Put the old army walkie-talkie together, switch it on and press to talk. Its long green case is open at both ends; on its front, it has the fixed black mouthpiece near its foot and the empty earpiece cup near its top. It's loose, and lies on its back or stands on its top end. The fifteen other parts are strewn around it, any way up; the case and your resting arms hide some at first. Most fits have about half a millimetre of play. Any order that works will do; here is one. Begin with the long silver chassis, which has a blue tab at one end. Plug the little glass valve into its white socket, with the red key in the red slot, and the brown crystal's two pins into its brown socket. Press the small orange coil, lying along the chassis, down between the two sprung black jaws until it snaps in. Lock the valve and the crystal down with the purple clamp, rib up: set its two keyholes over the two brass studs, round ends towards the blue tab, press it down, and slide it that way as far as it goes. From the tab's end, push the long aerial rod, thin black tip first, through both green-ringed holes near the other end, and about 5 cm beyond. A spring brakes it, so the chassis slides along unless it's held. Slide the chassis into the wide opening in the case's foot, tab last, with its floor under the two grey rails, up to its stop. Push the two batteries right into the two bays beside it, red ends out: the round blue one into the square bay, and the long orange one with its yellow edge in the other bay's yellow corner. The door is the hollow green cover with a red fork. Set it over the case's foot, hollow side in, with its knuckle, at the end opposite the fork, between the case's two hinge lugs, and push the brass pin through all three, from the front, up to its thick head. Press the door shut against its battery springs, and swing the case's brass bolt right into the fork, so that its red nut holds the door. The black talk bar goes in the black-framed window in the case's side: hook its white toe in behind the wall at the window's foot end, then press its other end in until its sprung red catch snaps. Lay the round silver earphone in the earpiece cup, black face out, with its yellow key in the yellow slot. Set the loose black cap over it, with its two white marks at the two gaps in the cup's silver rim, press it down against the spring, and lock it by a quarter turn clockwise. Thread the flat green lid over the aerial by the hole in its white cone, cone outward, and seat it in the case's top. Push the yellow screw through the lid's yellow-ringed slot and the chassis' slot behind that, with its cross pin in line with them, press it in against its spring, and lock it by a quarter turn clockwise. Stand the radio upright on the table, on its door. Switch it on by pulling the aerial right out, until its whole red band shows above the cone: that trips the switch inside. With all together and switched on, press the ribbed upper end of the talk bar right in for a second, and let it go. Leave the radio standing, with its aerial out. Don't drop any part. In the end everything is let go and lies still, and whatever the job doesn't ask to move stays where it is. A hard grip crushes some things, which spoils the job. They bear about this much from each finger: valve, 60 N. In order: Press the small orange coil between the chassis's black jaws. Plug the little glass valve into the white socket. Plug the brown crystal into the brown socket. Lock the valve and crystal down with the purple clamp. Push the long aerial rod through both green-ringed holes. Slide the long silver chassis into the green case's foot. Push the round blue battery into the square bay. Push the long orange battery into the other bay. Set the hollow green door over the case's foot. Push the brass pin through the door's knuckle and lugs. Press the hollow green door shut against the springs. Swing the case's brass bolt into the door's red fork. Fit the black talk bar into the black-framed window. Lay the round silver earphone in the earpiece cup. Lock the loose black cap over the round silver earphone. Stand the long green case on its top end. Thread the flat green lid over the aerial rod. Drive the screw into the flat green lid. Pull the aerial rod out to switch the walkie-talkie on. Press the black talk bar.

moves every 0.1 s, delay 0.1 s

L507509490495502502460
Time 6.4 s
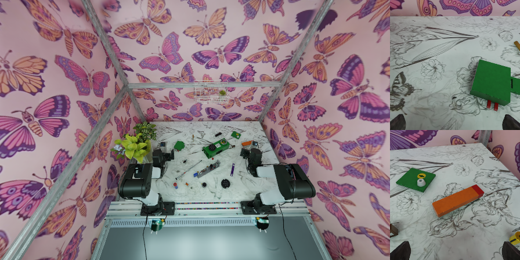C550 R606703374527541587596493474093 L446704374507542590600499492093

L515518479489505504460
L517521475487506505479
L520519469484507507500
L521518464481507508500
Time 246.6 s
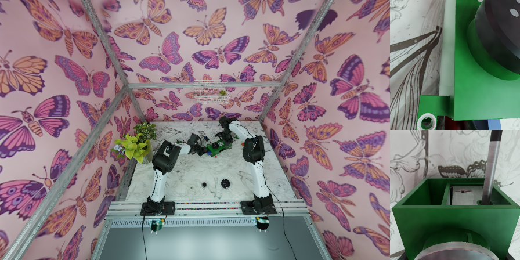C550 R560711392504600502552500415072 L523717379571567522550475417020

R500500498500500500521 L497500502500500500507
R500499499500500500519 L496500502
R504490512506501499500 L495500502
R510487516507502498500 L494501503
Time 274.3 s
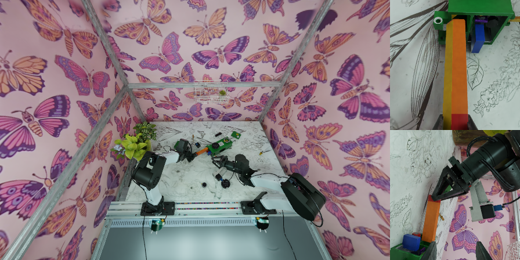C550 R528687344415527544475404511041 L502710367559571537551502414021

L501501495
L501500496
L501500497
hold
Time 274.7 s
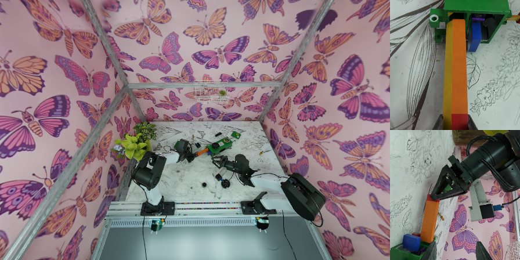C550 R528687344415527544475404511041 L502710366560572536551500414021

hold
hold
hold
hold
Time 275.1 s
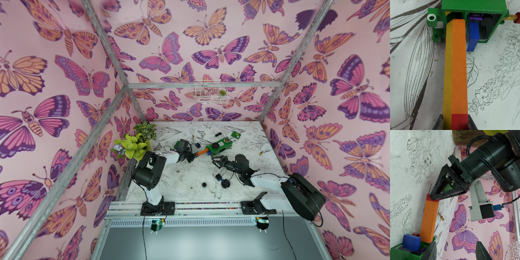C550 R528687344415527544475404511041 L502710366560572535551499414021

L501499502501500500490
L502499503502501500490
L502499503
L502499503
L503499503
L504498503
L504499504
L504499504
L503499504
L504498504
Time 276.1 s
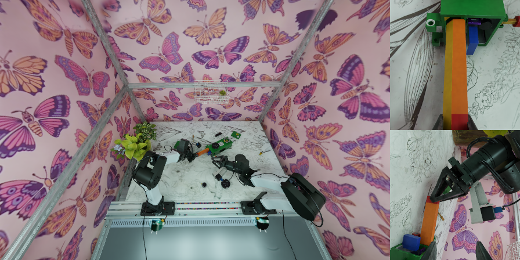C550 R528687344415527544475404511041 L503710366561571535550500413021

L503498504
L503498504
L503499503
L503499503
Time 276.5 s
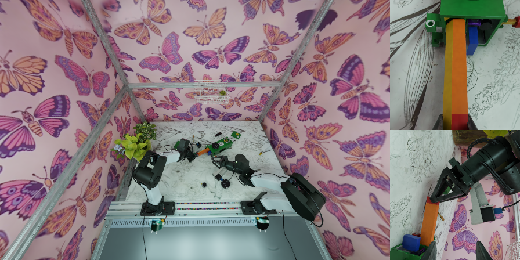C550 R528687344415527544475404511041 L504710367561572534550500413021

L503499503
L502499503
L502499503
L501498503
L501498503
L501498502
L500498502
L500498502
L500498502
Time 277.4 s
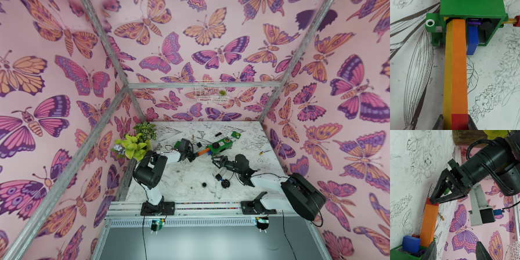C550 R528687344415527544475404511041 L504710367560572535550500413021

L500498502
L500498502
L500498502
L500498502
L495499500
L490499499502499500490
L486500496
L484500494503500501490
L484501491
L487501490
L490502489
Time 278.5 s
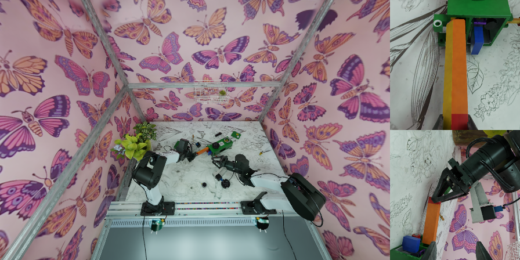C550 R528687344415527544475404511041 L502709368561569539550504414021

L490504489498501502490
L490505488497501502490
L490505488497500502490
L492504489496500502490
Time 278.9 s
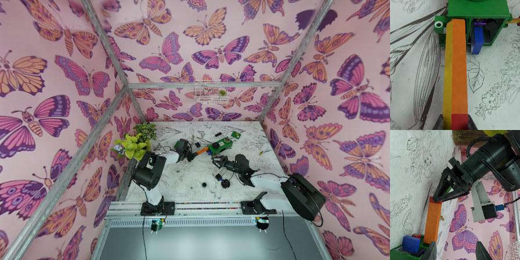C550 R528687344415527544475404511041 L501709367561569539550505414021

L495503491497501501490
L497504494497501501490
L501504496
L505503498
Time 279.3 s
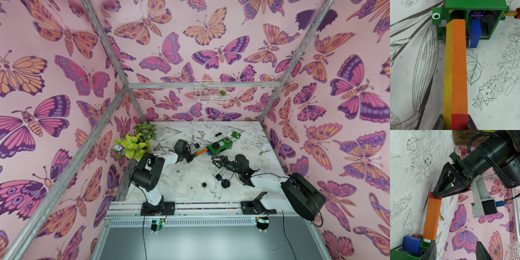C550 R528687344415527544475404511041 L500710366560571537550504413021

L507501500
L508501503
L511500505
L510500506
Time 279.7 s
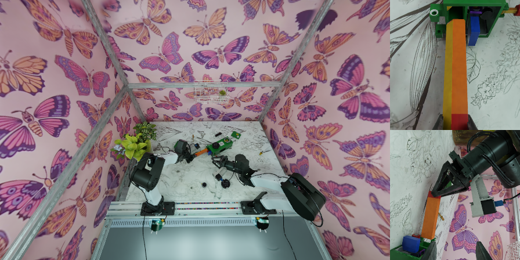C550 R528687344415527544475404511041 L500710365560571537549503413021

L509500506
L506502506
L505504505
L505504505
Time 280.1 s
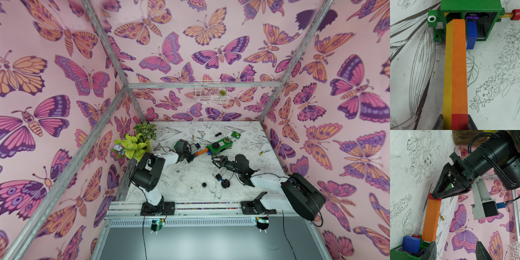C550 R528687344415527544475404511041 L501709365560571537549504413021

L505504505
L504503504
L502502503
L501500503
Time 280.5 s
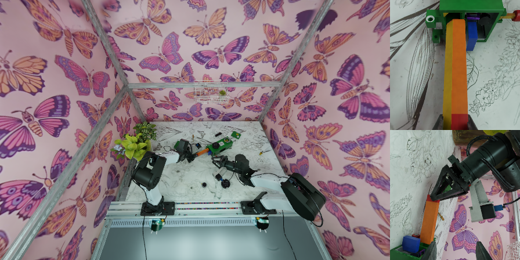C550 R528687344415527544475404511041 L503710366560571536549502413021

L500500503
L500500502
hold
hold
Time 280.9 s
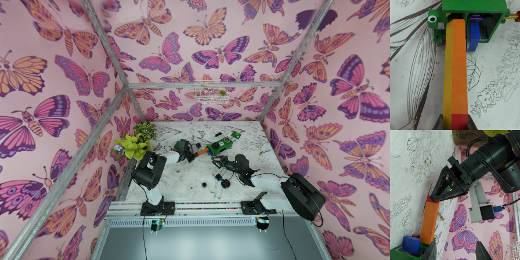C550 R528687344415527544475404511041 L503710367560571537550503413021

hold
L502499501
L503499502
L503499502
L502499502
L502499502
L502499502
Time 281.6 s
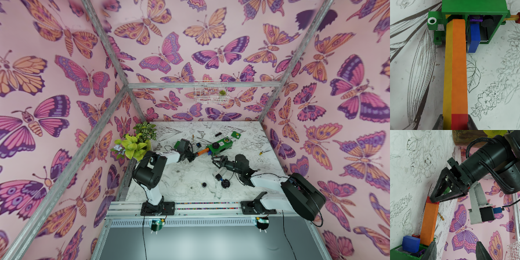C550 R528687344415527544475404511041 L503710367560571537550503413021

L503499502
L503498502
L504498502
L504497503
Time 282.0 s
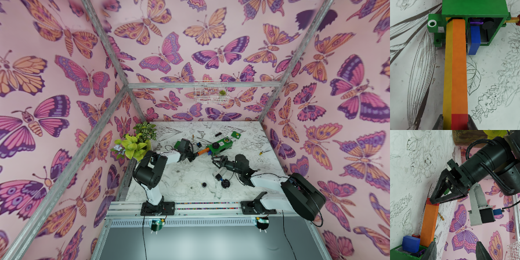C550 R528687344415527544475404511041 L504710368560571537550503413021

L503498502
L502498501
L501498501
L501498501
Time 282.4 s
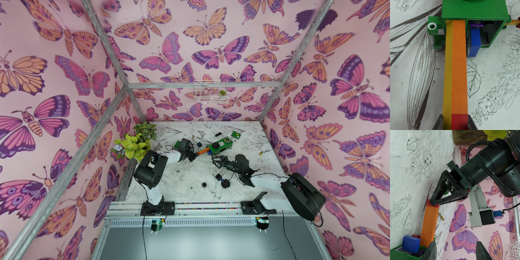C550 R528687344415527544475404511041 L505710368560571537550503413021

L501498501
L501499501
L501499501
hold
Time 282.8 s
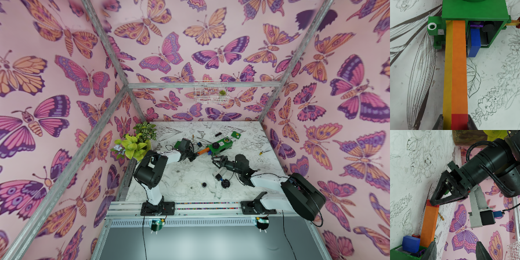C550 R528687344415527544475404511041 L505710368560572536550503413021

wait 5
L507499504501500500508
L512499507
L517499510
L518499510
L519499509
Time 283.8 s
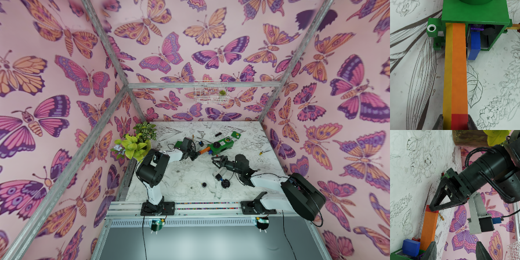C550 R528687344415527544475404511041 L509710371559572537551503414021

L519499509
L519499508
L519499508
L519499508
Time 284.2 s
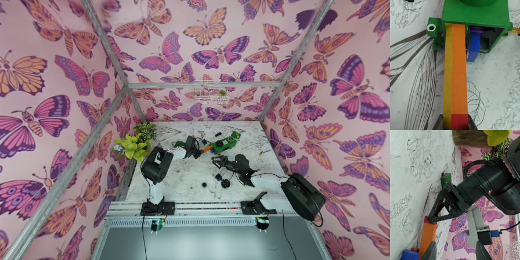C550 R528687344415527544475404511041 L515710374559571537551503414021

L519499508
L518500507
L515500506
L513500504
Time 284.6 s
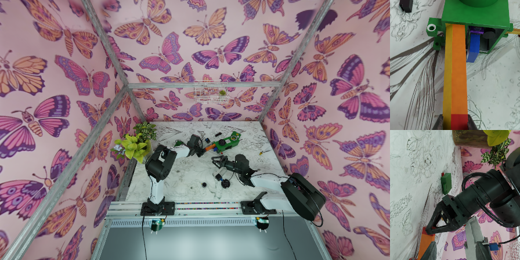C550 R528687344415527544475404511041 L520710377559571537551503414021

L508500502
L507500502
L507501502
L509500503
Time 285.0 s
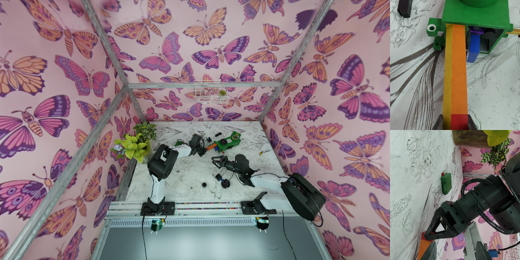C550 R528687344415527544475404511041 L522710378559571537551503414021

L510501504
L508501503
L505501501
L503501500
